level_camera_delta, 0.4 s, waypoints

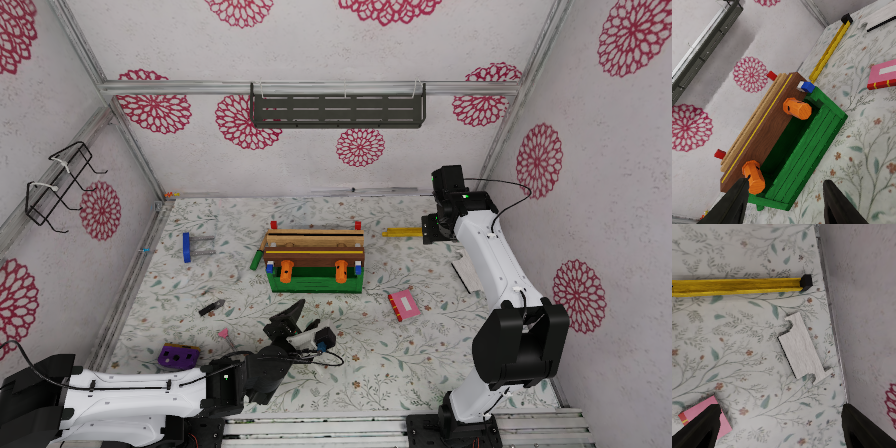R 283 656 514, 32 84 43, 95 -29 -14, 88. L -66 684 315, 42 23 88, 51 74 -44, 56. Camera 881, -1 77 64, 100 1 0

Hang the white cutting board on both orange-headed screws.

R574547507454467517501 L521483483520514551501
